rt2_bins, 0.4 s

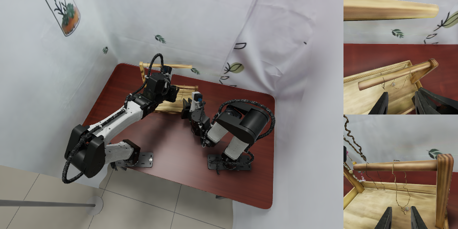R 279 -26 98, 94 31 -15, 27 -93 -25, 24. L 297 37 176, 69 -48 -54, -41 -88 25, 34. Camera -198 25 862, 46 2 -89, 3 -100 -1

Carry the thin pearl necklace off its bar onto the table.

0 138 134 128 128 128 128 190 128 128 128 128 128 128 163
